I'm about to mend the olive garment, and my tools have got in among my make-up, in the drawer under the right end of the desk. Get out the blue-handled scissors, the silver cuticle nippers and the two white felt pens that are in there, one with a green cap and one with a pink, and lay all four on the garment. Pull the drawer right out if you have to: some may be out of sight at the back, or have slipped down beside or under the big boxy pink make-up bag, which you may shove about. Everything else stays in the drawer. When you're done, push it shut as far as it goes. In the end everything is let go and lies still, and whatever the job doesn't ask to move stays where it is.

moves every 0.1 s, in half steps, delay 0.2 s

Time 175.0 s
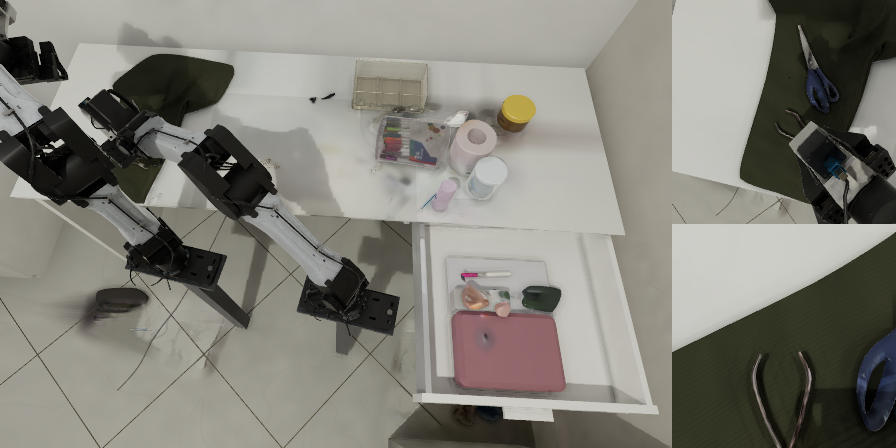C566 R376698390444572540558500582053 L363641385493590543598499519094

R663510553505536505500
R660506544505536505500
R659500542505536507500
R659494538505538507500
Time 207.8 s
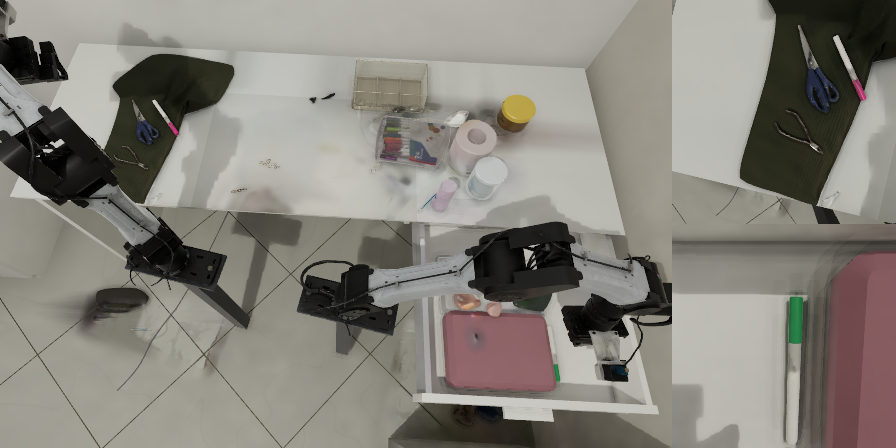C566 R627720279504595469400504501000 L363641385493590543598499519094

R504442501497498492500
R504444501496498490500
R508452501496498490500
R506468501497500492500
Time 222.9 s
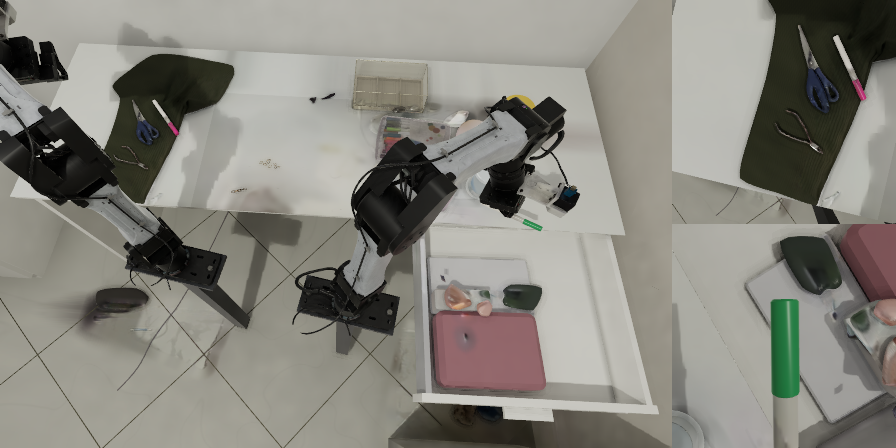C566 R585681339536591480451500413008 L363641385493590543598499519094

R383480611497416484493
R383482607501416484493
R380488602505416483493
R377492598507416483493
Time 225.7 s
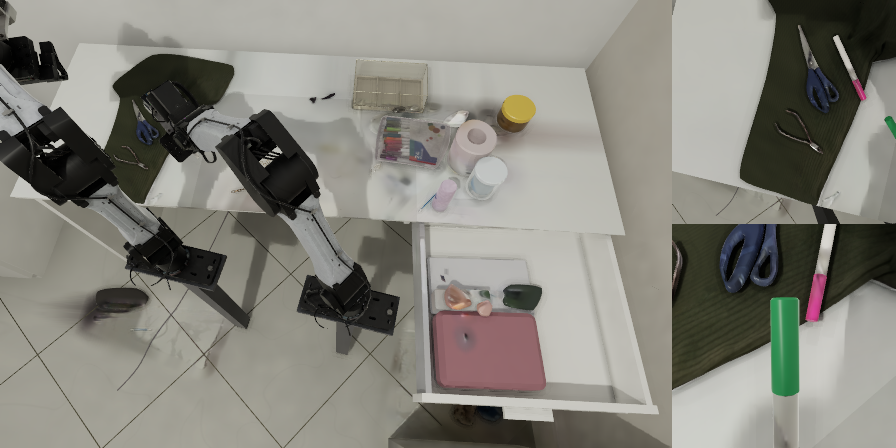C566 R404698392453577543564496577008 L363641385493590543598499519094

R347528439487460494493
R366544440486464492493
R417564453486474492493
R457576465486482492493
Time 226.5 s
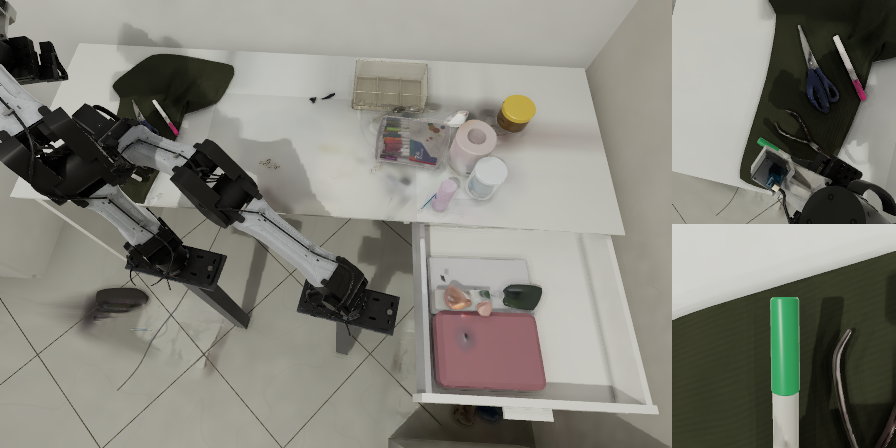C566 R368710380451583525540496591008 L363641385493590543598499519094

R484488499496494511493
R486488498496494511493
R486488498498494511493
R486488500499496508493
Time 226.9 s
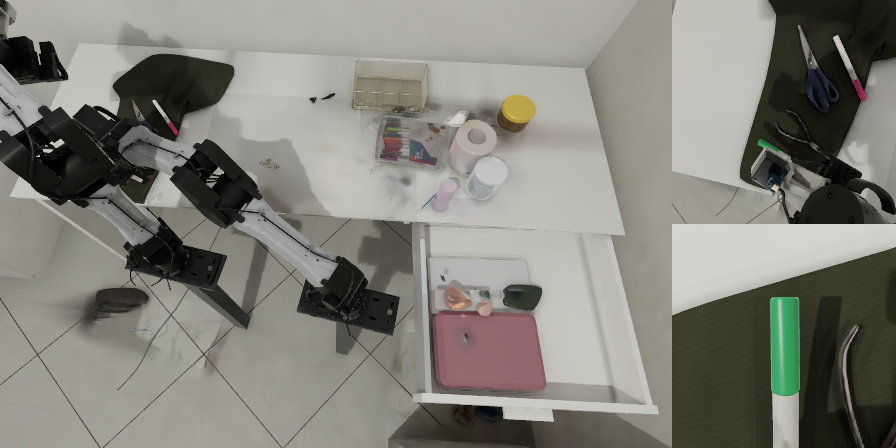C566 R368711379450584523539498592008 L363641385493590543598499519094

R490490502501498506493
R494494503
R497496505
R499496504
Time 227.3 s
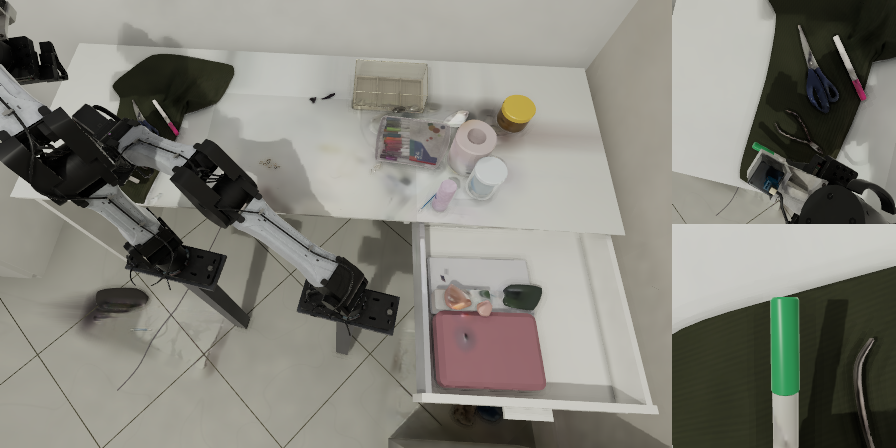C566 R366710378447582521537500593008 L363641385493590543598499519094

hold
hold
hold
hold
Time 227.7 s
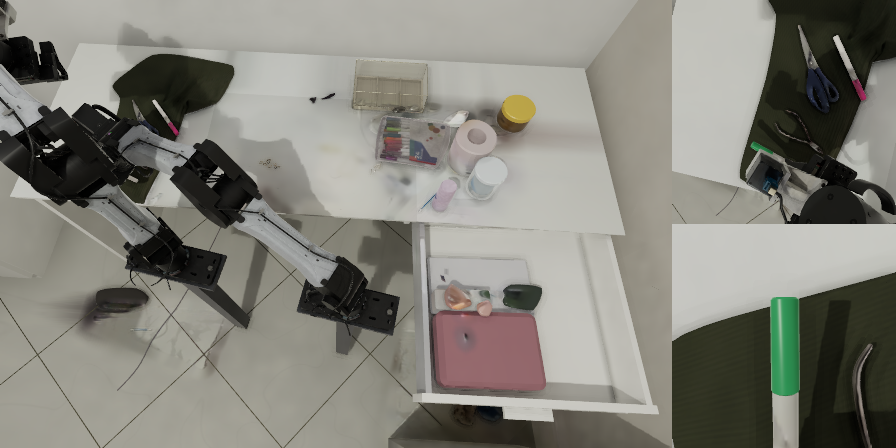C566 R366709379446582521537500593008 L363641385493590543598499519094

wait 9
R502502500500500500517
R502502500500500500517
R502502500500500500514
hold
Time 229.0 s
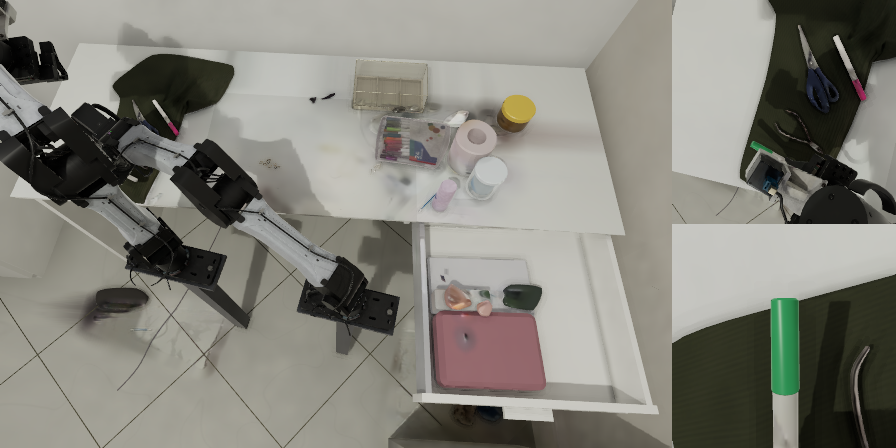C566 R365709379446581522537500593016 L363641385493590543598499519094

hold
hold
R517476493
R534448488500502500500
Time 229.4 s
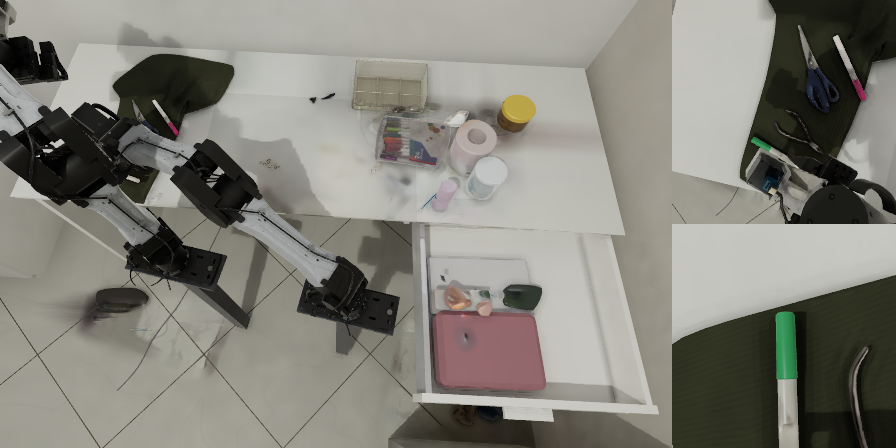C566 R365709379446581522537500593023 L363641385493590543598499519094

R586424504503514504500
R620386528508524513500
R652382557514534522500
R656394583519542529500
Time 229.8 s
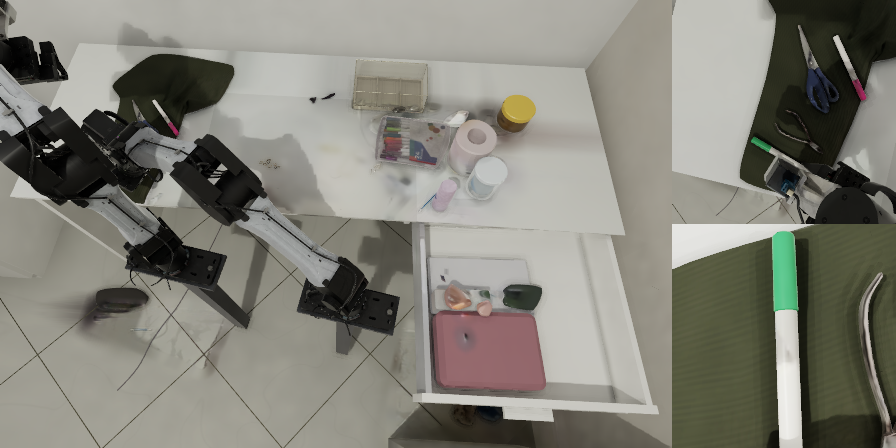C566 R376712376452586519539501592023 L363641385493590543598499519094

R661426586519546527500
R660450580518546523500
R660454572518544521500
R661448566518544519500
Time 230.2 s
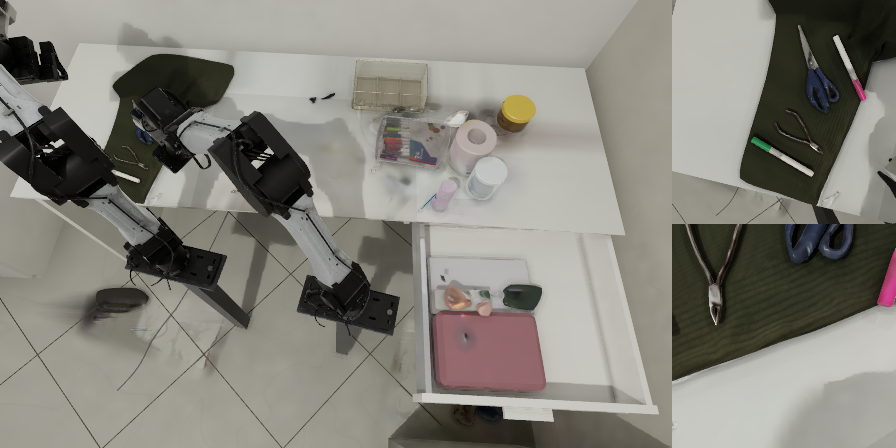C566 R407702386453582534558500581023 L363641385493590543598499519094

R664436557519542519500
R669434550517544515500
R676436535514544512500
R678442520510542508500
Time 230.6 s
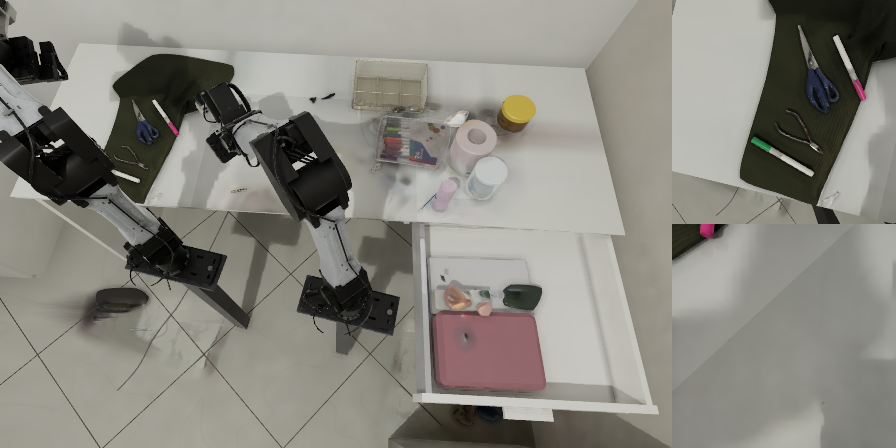C566 R437700395460578548576499565023 L363641385493590543598499519094

R679446502505542505500
R681450489500540502500
R680454471494540499500
R679460455489536498500
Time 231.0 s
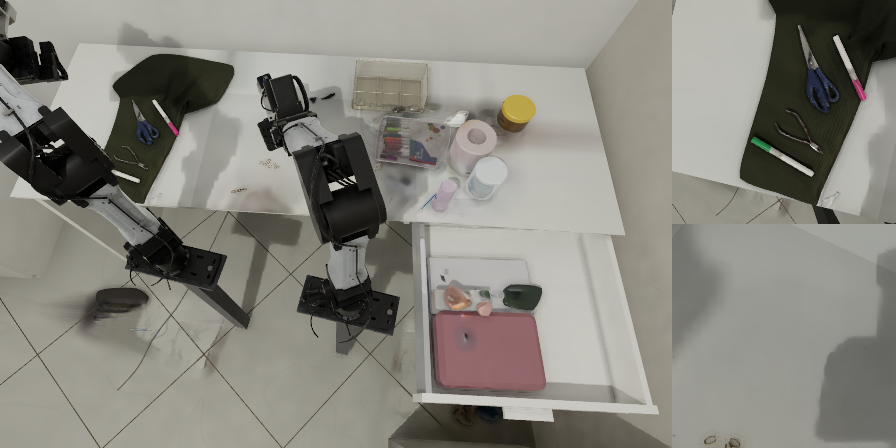C566 R469693400473574561591499542023 L363641385493590543598499519094

R674466440484534499500
R670470428480532499500
R662472413476532502500
R654468406474532502500
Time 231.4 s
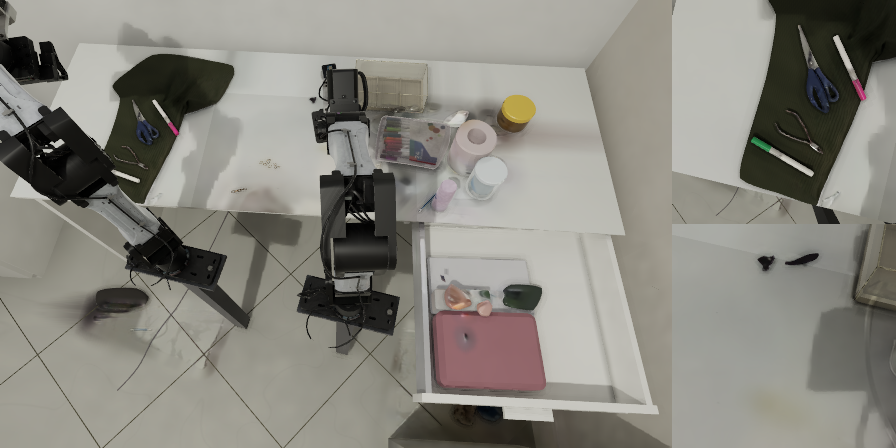C566 R502685397491575566599498516023 L363641385493590543598499519094

R644460396476534504500
R637460385479538506500
R621470364477542510500
R610478351476544512500
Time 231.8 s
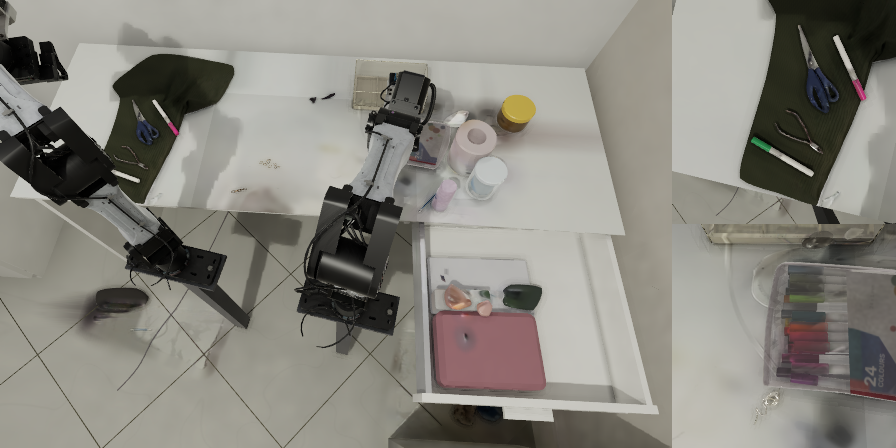C566 R533681383508582557599498490023 L363641385493590543598499519094

R592484338476546514496
R579488332478548514500
R559496323480548516494
R550498319483550517500
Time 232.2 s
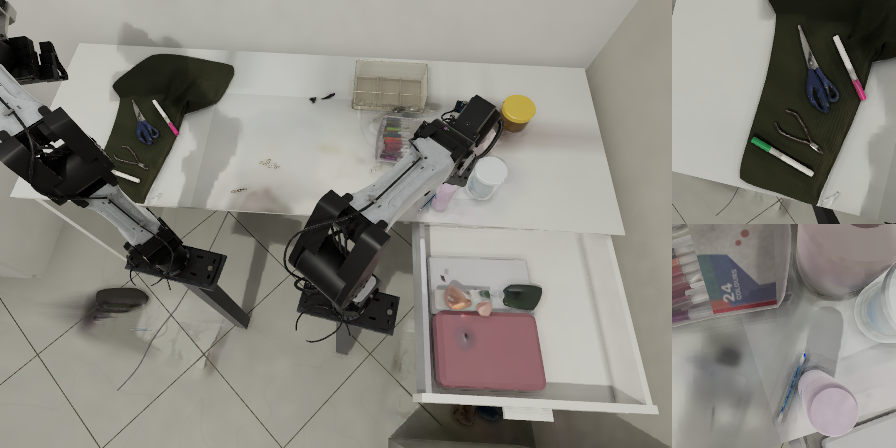C566 R557679360521588542591498459021 L363641385493590543598499519094

R538504317485550519495
R526508319487548518500
R514510321489546520495
R510516324491544520500
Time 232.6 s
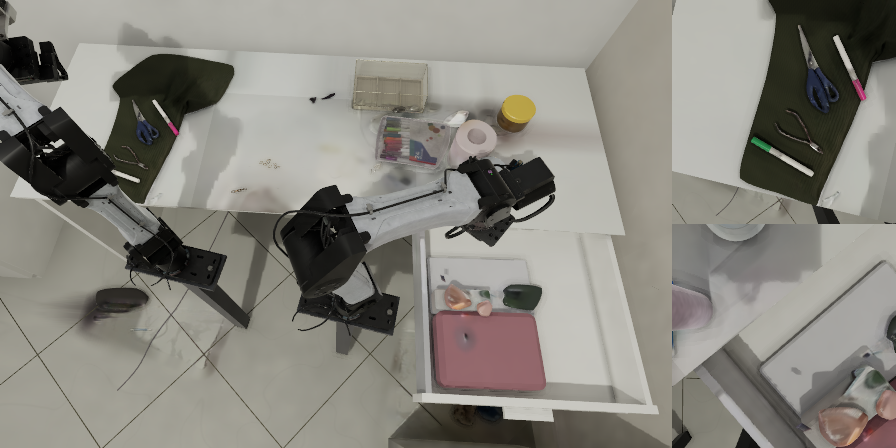C566 R570681328527593525571498430015 L363641385493590543598499519094

R508520324492544522500
R509522326494544521500
R511520326494546521500
R514520323496546521500
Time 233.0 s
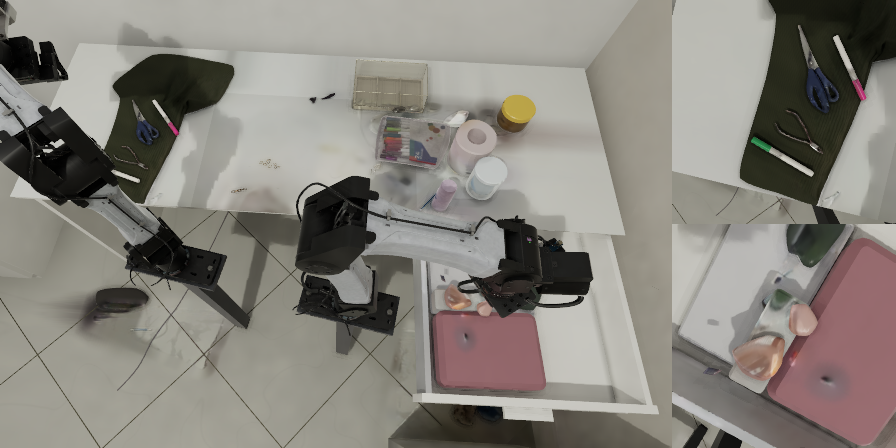C566 R575685296524596511545499411012 L363641385493590543598499519094

R515534327497546521494
R516548331497546521495
R512588356499542520493
R515616374499538516500
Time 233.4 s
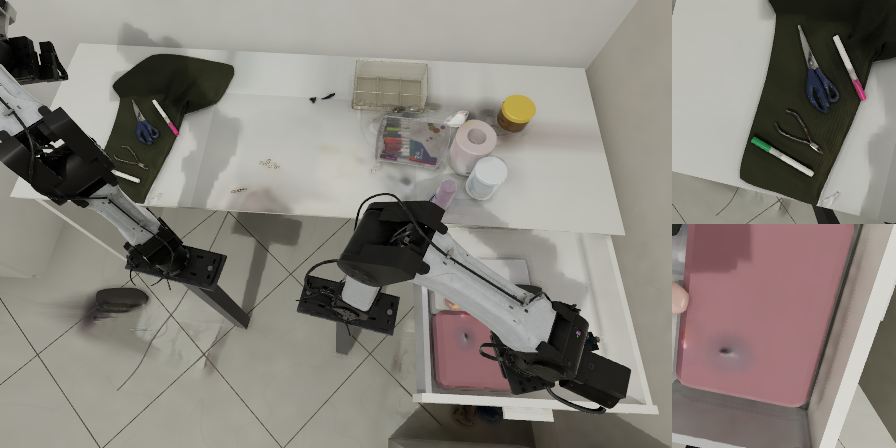C566 R579691264516599503516501401005 L363641385493590543598499519094

R512642417500526510500
R513648445499518504500
R511620472496510499500
R508596488498506498500
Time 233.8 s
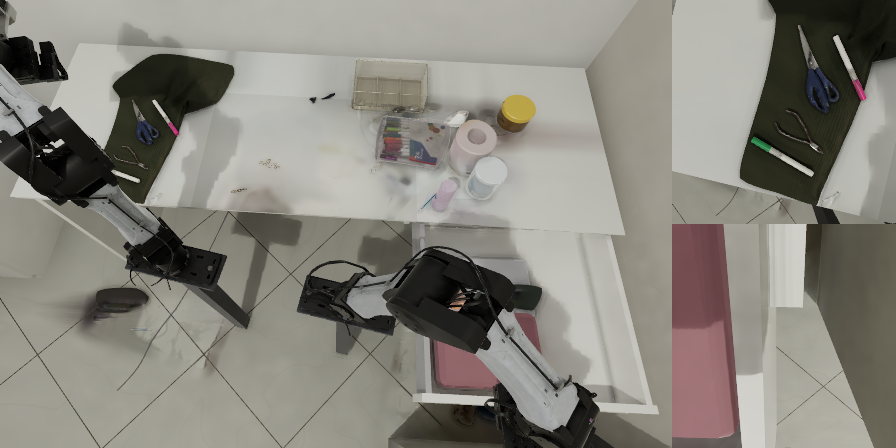C566 R580712245506600502497502400000 L363641385493590543598499519094

R509552492
R508522497
R502508502
R495506507
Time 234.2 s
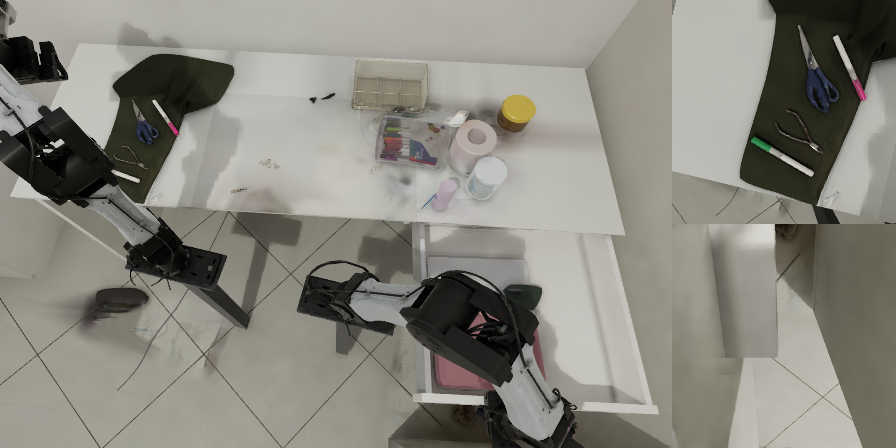C566 R581726242507600500496500400000 L363641385493590543598499519094

R490506512505504505500
R486506513505504507500
R486506513505502507500
R486506513505502507500
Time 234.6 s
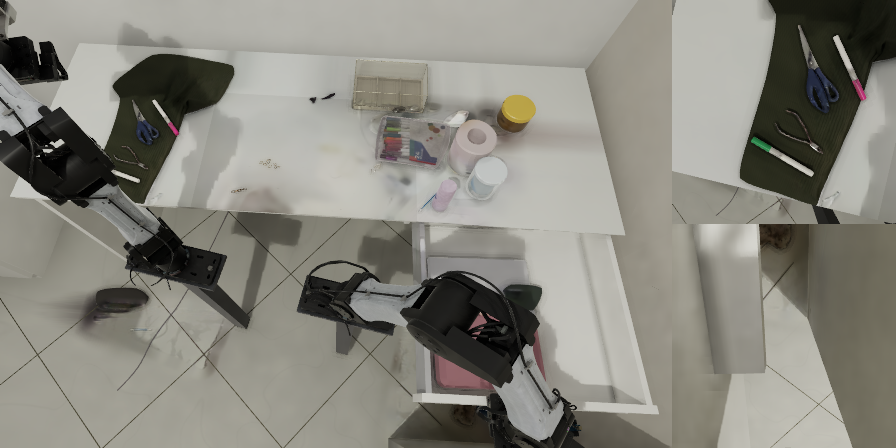C566 R582726241510600498495498400000 L363641385493590543598499519094

R490506510505500505500
R491504508
R497502505
hold
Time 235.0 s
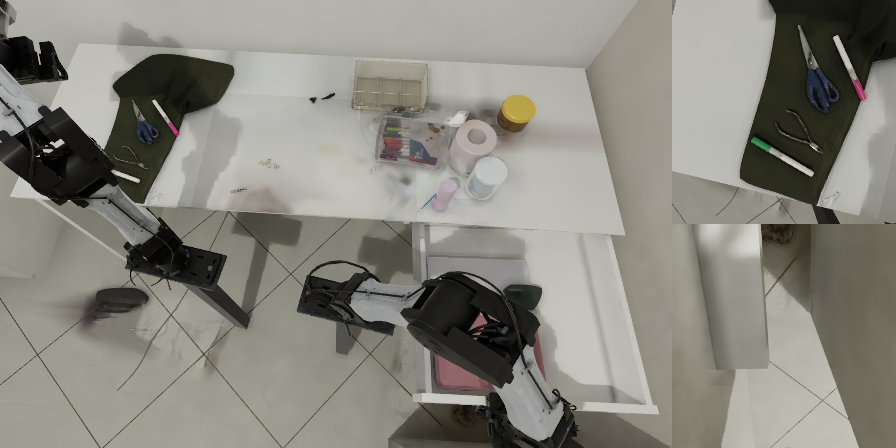C566 R581727242508600499494500400000 L363641385493590543598499519094

hold
hold
hold
R503500516
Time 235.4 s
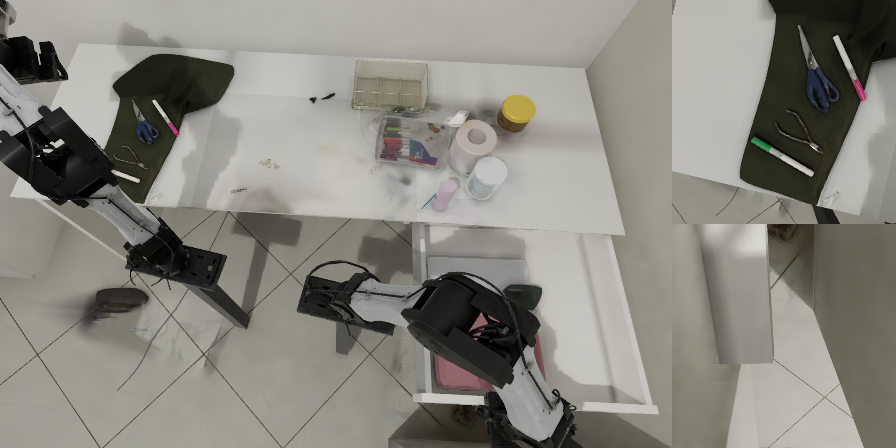C566 R581727242507600500494500400000 L363641385493590543598499519094

R503500532
R506498546
R512490549
R520482555497502492500
R519480578501502492500
R521480612505502491500
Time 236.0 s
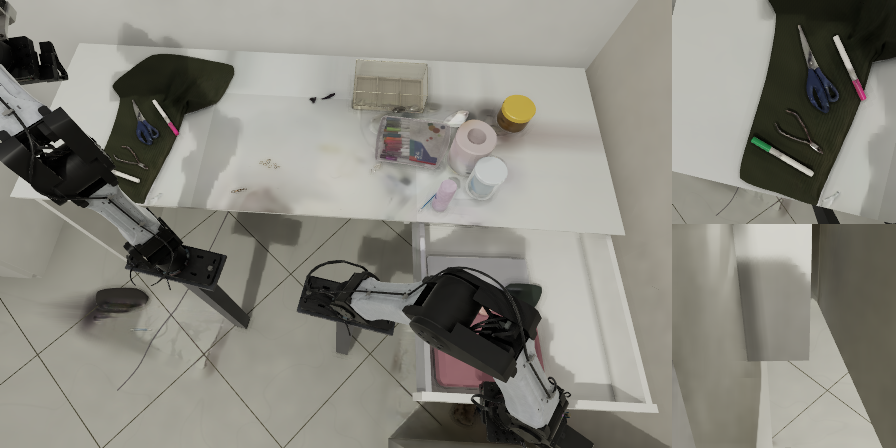C566 R579729247503600499494499400000 L363641385493590543598499519094

R521482636507502491500
R522482654508502490500
R524484660513504492500
R523484658513506492500
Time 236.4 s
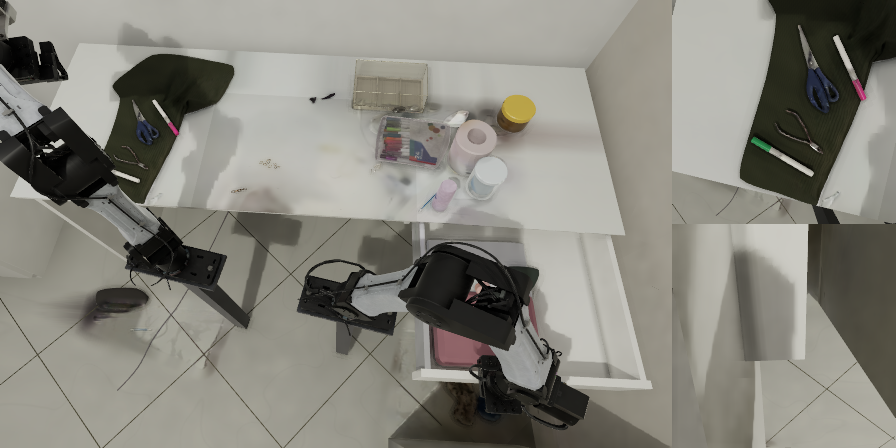C566 R580729260503600494496494400000 L363641385493590543598499519094

R524484654510506490500
R522484652510508490500
R522484652510508488500
R522484652510508490500
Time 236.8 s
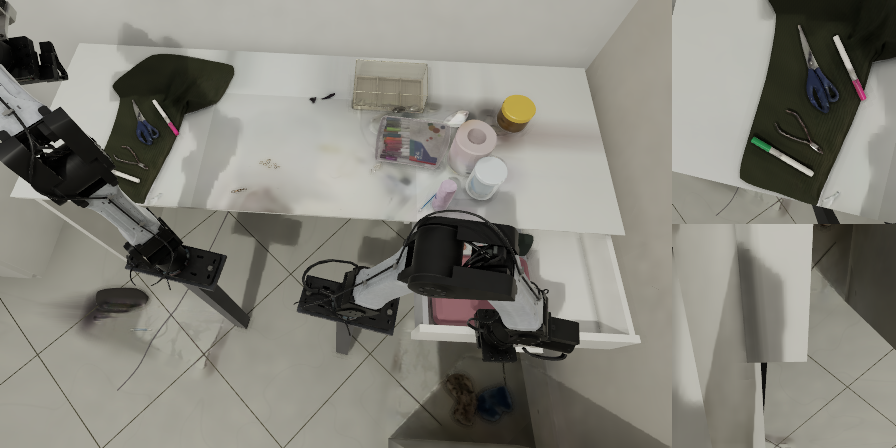C566 R581729283502600494497495400000 L363641385493590543598499519094

R522484652510508490500
R522484650510508490500
R526484650511508492500
R525486634511508494500
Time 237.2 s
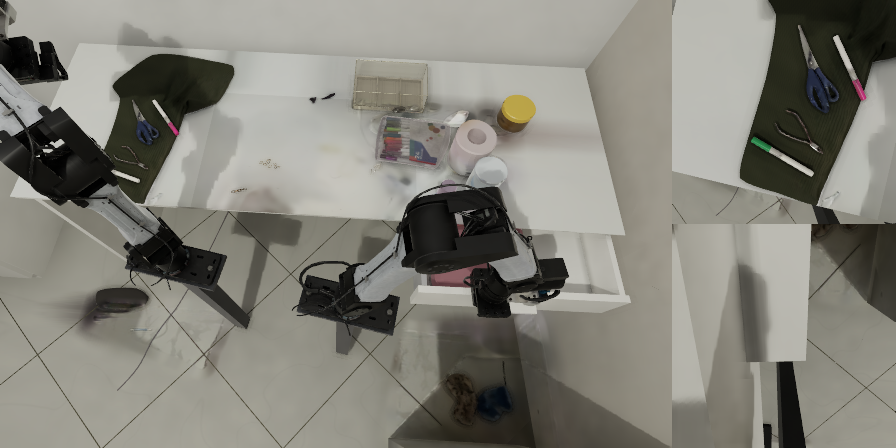C566 R582728304503600493497493400000 L363641385493590543598499519094

R525490622513508494500
R524490595513506492500
R523490575513506492500
R523490561511506492500
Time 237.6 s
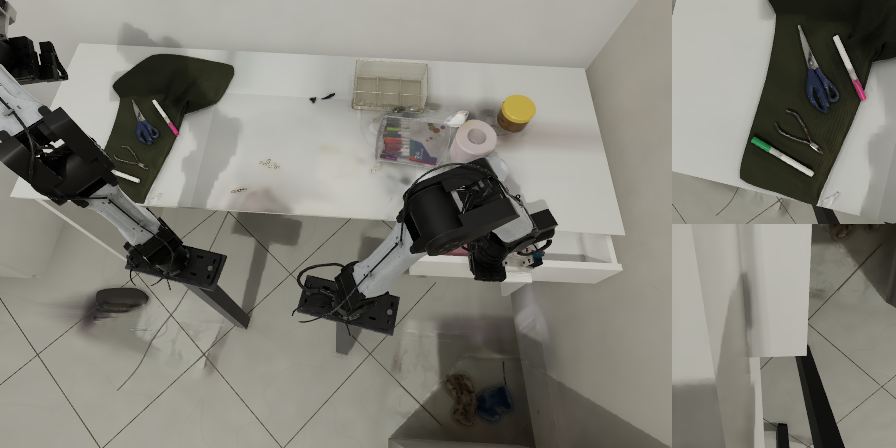C566 R583728322503600493497493400000 L363641385493590543598499519094

R524490555511506492500
R524490557511504492500
R524490559511502492500
R524490559511500492500
